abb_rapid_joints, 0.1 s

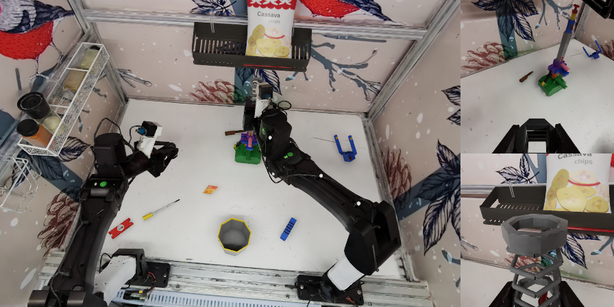R joints 40 97 80 14 23 3, 460 -25 355, 96 26 -7, 26 -96 -4, 39. L joints 4 57 49 -20 41 12, 314 215 282, 71 -59 -38, -60 -79 11, 31. Camera -92 14 935, 53 3 -85, 8 -100 1
T_ROB_R: MoveAbsJ [39.7,97.5,80.3,13.9,23.4,3.1], vmax, fine, tool0;
T_ROB_R: g_MoveTo 38.8;
T_ROB_L: MoveAbsJ [4.2,56.7,49.4,-20.1,40.7,11.6], vmax, fine, tool0;
T_ROB_L: g_MoveTo 31.4;

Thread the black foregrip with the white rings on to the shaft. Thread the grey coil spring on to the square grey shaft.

T_ROB_R: MoveAbsJ [39.1,99.4,78.8,21.8,24.0,0.6], vmax, fine, tool0;
T_ROB_R: g_MoveTo 0.0;
T_ROB_L: MoveAbsJ [4.8,56.7,50.8,-12.9,44.1,13.3], vmax, fine, tool0;
T_ROB_L: g_MoveTo 0.0;
